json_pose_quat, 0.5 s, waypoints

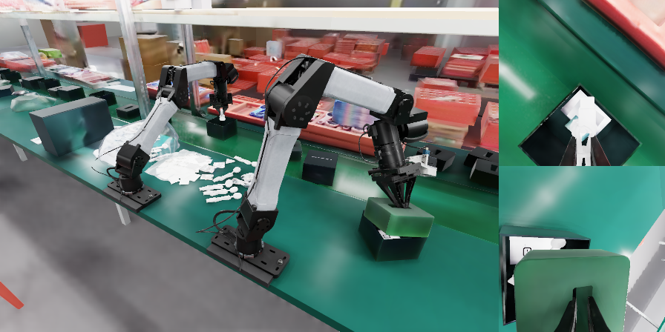R 218 -516 138, -30 -47 -83, -54 -63 55, 13. L 568 306 98, 33 30 -90, 66 -75 0, 14. Camera -393 -500 545, 71 48 -52, 55 -83 -1
{"right": {"position": [0.218, -0.516, 0.138], "rotation": [0.282, 0.901, -0.323, -0.066], "gripper": 0.013}, "left": {"position": [0.568, 0.306, 0.098], "rotation": [0.081, -0.910, -0.346, -0.212], "gripper": 0.014}}

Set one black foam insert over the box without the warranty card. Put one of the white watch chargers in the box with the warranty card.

{"right": {"position": [0.236, -0.512, 0.135], "rotation": [0.238, 0.902, -0.354, -0.064], "gripper": 0.020}, "left": {"position": [0.566, 0.308, 0.061], "rotation": [0.089, -0.897, -0.380, -0.208], "gripper": 0.000}}
